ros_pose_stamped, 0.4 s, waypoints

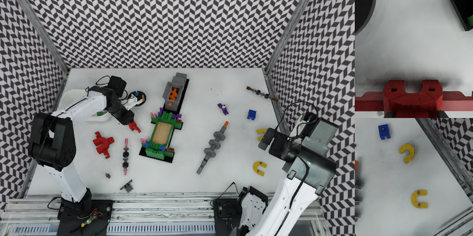R 138 -383 286, 52 -30 -80, -50 -87 0, 105. L 375 171 68, 19 -20 -96, -71 -71 1, 35. Camera -119 -39 880, 52 -1 -85, -1 -100 1
right_pose: {position: {x: 0.1378, y: -0.3835, z: 0.2857}, orientation: {x: 0.916, y: -0.247, z: 0.305, w: 0.081}}
right_gripper: {position: 0.1054}
left_pose: {position: {x: 0.3749, y: 0.1709, z: 0.0678}, orientation: {x: 0.915, y: -0.378, z: 0.128, w: 0.056}}
left_gripper: {position: 0.0347}

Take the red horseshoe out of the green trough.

right_pose: {position: {x: 0.1513, y: -0.3660, z: 0.2633}, orientation: {x: 0.941, y: -0.145, z: 0.301, w: 0.051}}
right_gripper: {position: 0.0444}
left_pose: {position: {x: 0.3724, y: 0.1752, z: 0.0987}, orientation: {x: 0.915, y: -0.379, z: 0.132, w: 0.049}}
left_gripper: {position: 0.0459}
